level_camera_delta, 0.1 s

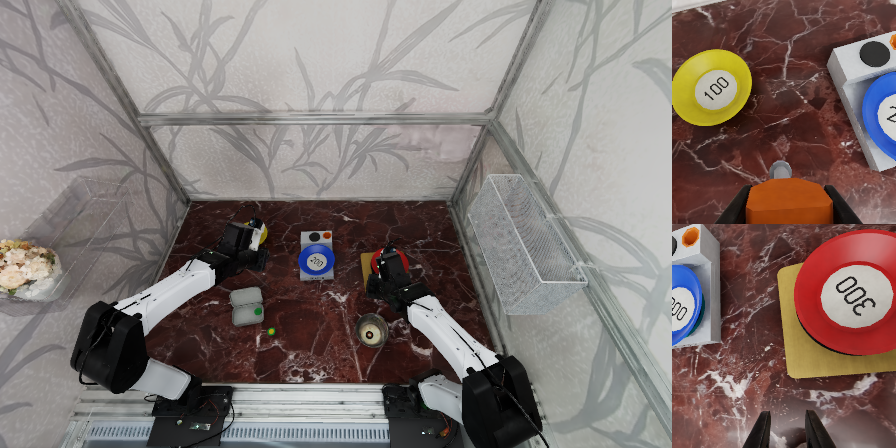R 116 793 401, -18 81 56, 97 24 -5, 25. L -249 767 493, 14 77 62, 97 2 -24, 45. Camera 905, -1 78 63, 100 1 0

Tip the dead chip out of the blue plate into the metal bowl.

R483506508500511512499 L464500473493492500455
